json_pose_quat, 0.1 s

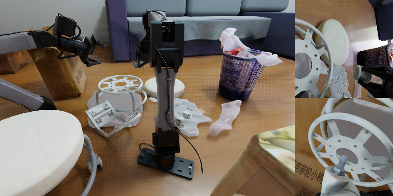R 353 -38 250, 19 49 -85, -76 -48 -44, 40. L 279 132 299, 81 -42 -40, 17 -48 86, 89. Camera -361 -340 488, 81 29 -50, 34 -94 0
{"right": {"position": [0.353, -0.038, 0.250], "rotation": [0.272, -0.859, 0.433, 0.026], "gripper": 0.040}, "left": {"position": [0.279, 0.132, 0.299], "rotation": [0.410, 0.780, 0.301, 0.363], "gripper": 0.089}}

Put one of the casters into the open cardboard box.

{"right": {"rotation": [0.271, -0.859, 0.433, 0.026], "gripper": 0.025}, "left": {"position": [0.284, 0.095, 0.280], "rotation": [0.436, 0.785, 0.233, 0.374], "gripper": 0.087}}
